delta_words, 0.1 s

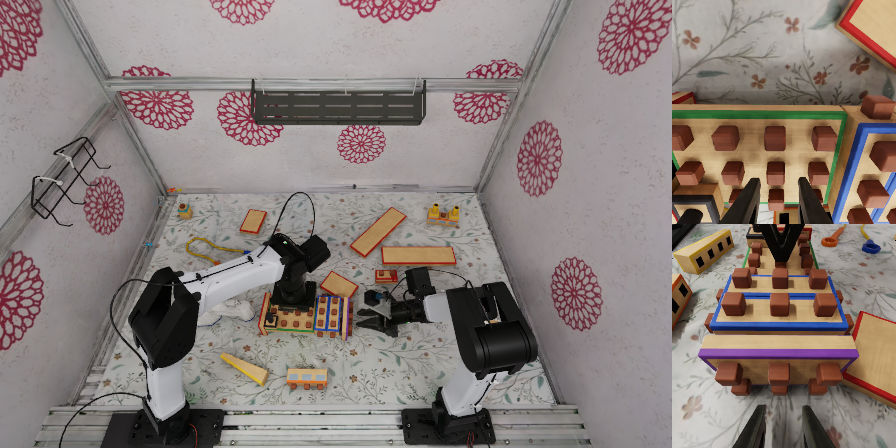R 56 857 376, -88 47 7, 7 -2 100, 27. L -109 815 386, 1 100 1, 100 -1 -7, 28. Camera 890, -1 77 63, 100 1 0

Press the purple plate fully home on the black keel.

R down 1 near 2 tipnear 1 close 1 L right 0 close 1
